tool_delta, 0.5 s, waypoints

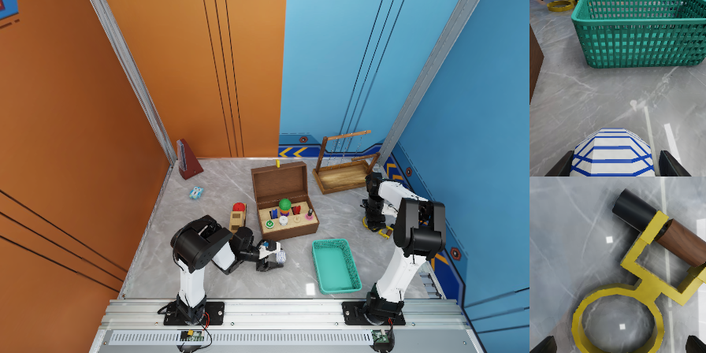R 463 848 470, 26 97 -2, -11 1 -99, 93. L 54 860 313, 94 34 -1, -1 0 -100, 60. Camera 879, -1 76 65, 100 1 0

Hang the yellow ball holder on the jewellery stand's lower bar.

R500498513500500499501 L520497461502500501501
